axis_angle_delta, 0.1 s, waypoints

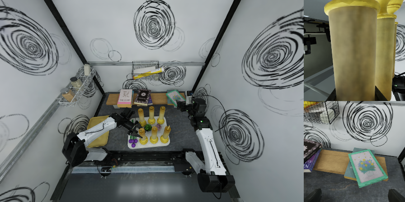R 335 -279 347, 93 17 -33, 18 -98 0, 90. L 120 21 237, -48 -84 -25, 87 -50 3, 40. Camera -110 -40 885, 63 -1 -78, -1 -100 0

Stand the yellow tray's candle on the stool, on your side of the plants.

right position: 0.1 0.0 0.0; rotation: -0.79 0.04 -0.62 0.3; gripper: 9.0
left position: 0.0 0.0 -0.9; rotation: 0.47 0.66 0.58 0.8; gripper: 7.4
